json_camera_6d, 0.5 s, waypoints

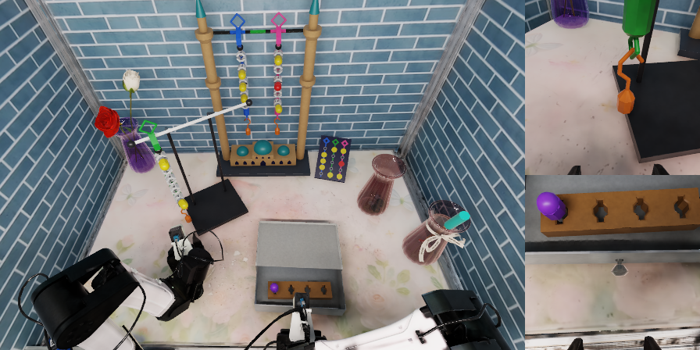R 86 377 661, 6 12 99, 100 3 -7, 38. L -231 199 854, -29 -49 82, 94 -30 15, 44. Camera 847, -3 -65 -76
{"right": {"position": [0.086, 0.377, 0.661], "rotation": [0.034, -0.992, 0.122, 0.997, 0.026, -0.066], "gripper": 0.038}, "left": {"position": [-0.231, 0.199, 0.854], "rotation": [-0.171, -0.819, -0.548, 0.942, -0.299, 0.154], "gripper": 0.044}}

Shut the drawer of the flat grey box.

{"right": {"position": [0.089, 0.375, 0.724], "rotation": [0.034, -0.993, 0.115, 0.999, 0.029, -0.045], "gripper": 0.039}, "left": {"position": [-0.262, 0.180, 0.807], "rotation": [-0.034, -0.818, -0.574, 0.992, 0.043, -0.121], "gripper": 0.045}}
